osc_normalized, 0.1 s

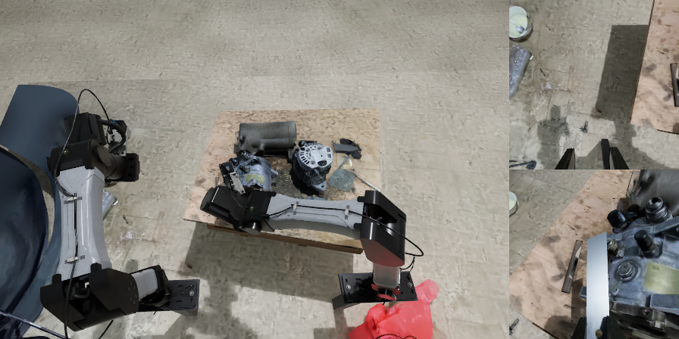R 250 97 153, 72 18 -67, 28 -96 5, 16. L 279 364 249, 45 0 -89, -1 -100 0, 26. Camera -122 48 901, 51 -2 -86, -4 -100 0

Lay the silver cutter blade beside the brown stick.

[0.004, 0.048, -0.041, -0.003, 0.007, -0.030, 0.73, 0.000, 0.000, 0.000, 0.000, 0.000, 0.000, 0.43]
